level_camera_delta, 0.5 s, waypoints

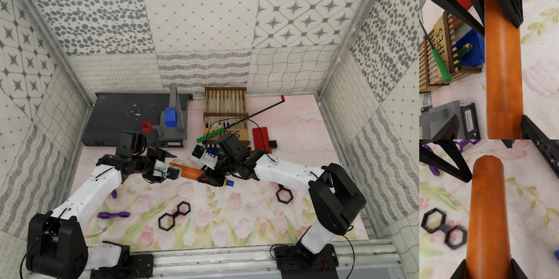R -43 808 400, -73 67 9, 28 18 94, 41. L -150 781 427, 63 69 35, -23 60 -77, 61. Camera 928, -2 82 57, 100 2 0

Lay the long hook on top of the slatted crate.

R500500500500500501459 L504526502496499503499
